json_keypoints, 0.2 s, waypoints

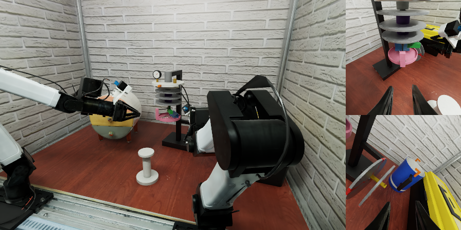R 332 -256 179, 98 -6 -19, 7 -77 63, 37. L 300 25 227, 56 -78 -28, -81 -58 1, 29. Camera -350 -300 462, 92 24 -32, 25 -97 0
{"right": {"points": [213.9, -248.9, 202.0, 329.5, -234.1, 161.5, 333.6, -278.2, 197.4]}, "left": {"points": [232.7, 118.9, 261.1, 279.8, 10.9, 227.6, 319.8, 39.8, 227.1]}}

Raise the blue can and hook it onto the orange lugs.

{"right": {"points": [227.2, -255.0, 205.2, 342.4, -236.2, 162.4, 345.5, -291.9, 195.4]}, "left": {"points": [232.4, 118.9, 261.0, 279.3, 10.7, 227.4, 320.0, 40.2, 226.9]}}
